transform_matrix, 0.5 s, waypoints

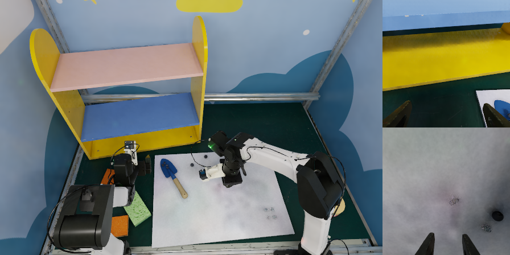R 274 -71 62, 0 0 -100, 100 8 0, 32. L 388 295 68, 89 -4 -46, -3 -100 3, 92. Camera -123 97 875, 64 -3 -77, -3 -100 2
right matrix: -0.078 0.997 -0.002 0.274 0.997 0.078 0.002 -0.071 0.002 -0.002 -1.000 0.062; gripper: 0.032
left matrix: 0.458 -0.029 0.889 0.388 0.009 -0.999 -0.038 0.295 0.889 0.026 -0.457 0.068; gripper: 0.092

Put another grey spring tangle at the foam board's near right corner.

right matrix: -0.052 0.999 -0.011 0.280 0.999 0.051 -0.007 -0.049 -0.007 -0.012 -1.000 0.032
left matrix: 0.457 -0.030 0.889 0.388 0.009 -0.999 -0.038 0.295 0.889 0.026 -0.457 0.068
